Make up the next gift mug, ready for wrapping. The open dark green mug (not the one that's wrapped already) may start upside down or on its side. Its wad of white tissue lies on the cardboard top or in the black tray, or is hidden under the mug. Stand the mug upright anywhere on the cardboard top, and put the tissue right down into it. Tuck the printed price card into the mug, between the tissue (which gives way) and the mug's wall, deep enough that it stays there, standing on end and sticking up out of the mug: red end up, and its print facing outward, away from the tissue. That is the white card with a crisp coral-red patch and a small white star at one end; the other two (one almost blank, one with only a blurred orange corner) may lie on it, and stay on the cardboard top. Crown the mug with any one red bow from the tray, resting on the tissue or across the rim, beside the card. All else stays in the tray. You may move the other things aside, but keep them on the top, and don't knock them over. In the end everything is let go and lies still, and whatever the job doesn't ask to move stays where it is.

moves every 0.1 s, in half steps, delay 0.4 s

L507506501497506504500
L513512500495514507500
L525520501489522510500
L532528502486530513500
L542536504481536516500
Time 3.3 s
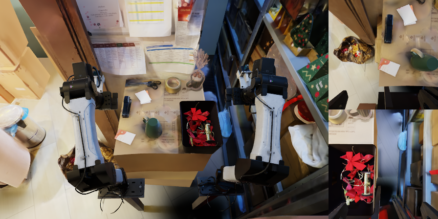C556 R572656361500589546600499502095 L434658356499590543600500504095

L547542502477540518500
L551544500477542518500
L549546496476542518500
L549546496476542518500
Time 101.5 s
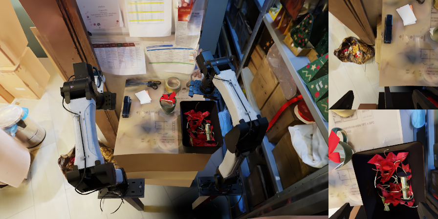C556 R539672376498597523598506483087 L434658356499590543600500503079

hold
hold
hold
hold
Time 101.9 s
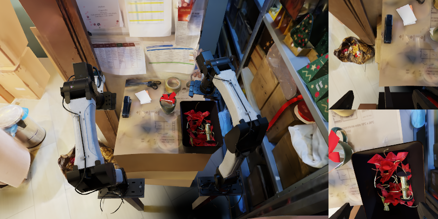C556 R539672376498597523598506483087 L434658356499590543600500503079

hold
hold
hold
hold
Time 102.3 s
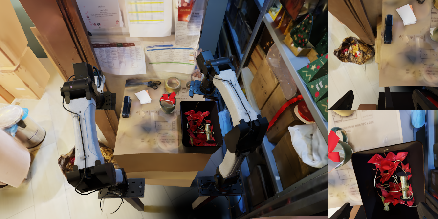C556 R539672376498597523598505483087 L434658356499590543600500503079

done
